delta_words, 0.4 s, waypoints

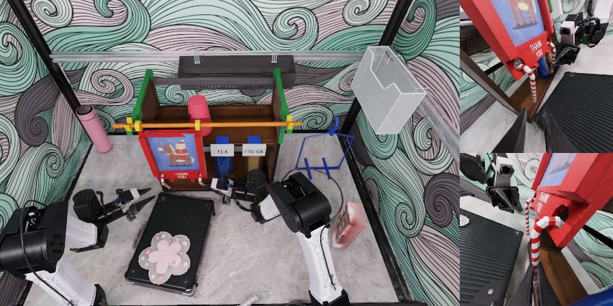R -86 762 509, -97 3 23, 19 -43 88, 8. L -272 745 465, 81 11 58, 49 41 -77, 26. Camera 880, -1 76 65, 100 1 0

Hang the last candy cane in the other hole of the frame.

R near 3 tipaway 0 open 17 L right 0 close 1
